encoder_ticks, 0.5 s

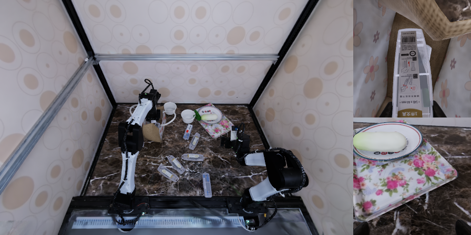R joints 2 91 24 37 0 -1, 386 -283 70, 87 5 -50, 6 -100 1, 95. L joints -13 134 129 -76 -3 -14, 482 213 117, 16 1 -99, 5 -100 0, 37. Camera -132 73 892, 64 -1 -77, -1 -100 1
2075,3078,2324,2465,2051,2039,95,1899,3576,3515,1183,2019,1889,37

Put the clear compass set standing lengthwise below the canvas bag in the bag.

2075,3078,2324,2465,2051,2039,95,1898,3581,3514,1176,2021,1887,49
